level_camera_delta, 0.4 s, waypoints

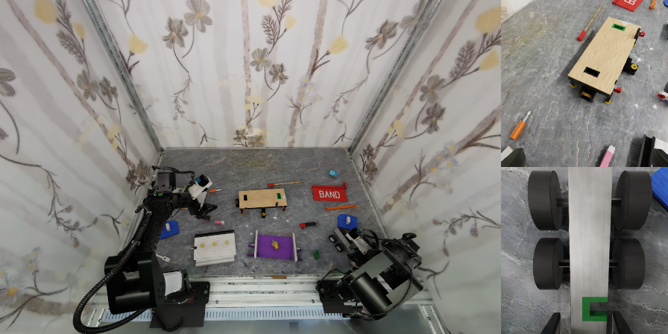R 432 867 262, -27 88 40, 83 0 56, 38. L -159 716 429, 70 58 42, 52 0 -85, 94. Camera 893, 1 77 64, 100 -1 0

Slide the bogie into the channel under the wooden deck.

R501501502500502500488 L500501500501501500500
